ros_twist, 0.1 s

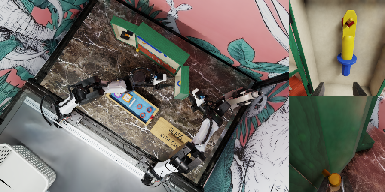R 456 -240 137, 31 87 -38, 94 -34 -1, 16. L 458 -118 127, 54 -84 -8, -84 -54 2, 38. Camera 203 -116 1229, 10 7 -99, 53 -85 0

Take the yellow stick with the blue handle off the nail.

right_twist: {linear: {x: 0.000, y: 0.000, z: 0.000}, angular: {x: 0.00, y: 0.00, z: 0.00}}
right_gripper: {position: 0.012}
left_twist: {linear: {x: 0.000, y: -0.002, z: 0.003}, angular: {x: -0.02, y: -0.01, z: -0.02}}
left_gripper: {position: 0.039}
